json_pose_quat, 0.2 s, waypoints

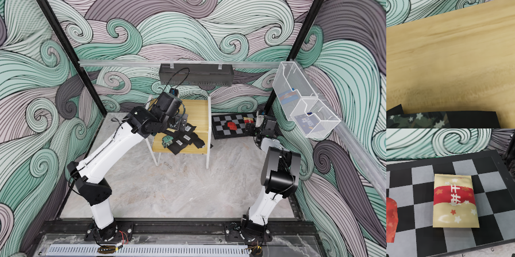R 508 -420 138, 85 -7 -52, -8 -100 -1, 84. L 373 25 357, 78 -13 -61, -25 -96 -12, 90. Camera -133 -61 873, 65 0 -76, 0 -100 0
{"right": {"position": [0.508, -0.420, 0.138], "rotation": [0.017, 0.871, -0.036, 0.489], "gripper": 0.084}, "left": {"position": [0.373, 0.025, 0.357], "rotation": [0.002, 0.887, -0.139, 0.441], "gripper": 0.090}}

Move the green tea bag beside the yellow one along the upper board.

{"right": {"position": [0.507, -0.419, 0.138], "rotation": [0.021, 0.869, -0.038, 0.492], "gripper": 0.085}, "left": {"position": [0.377, 0.045, 0.346], "rotation": [0.051, 0.898, -0.095, 0.427]}}
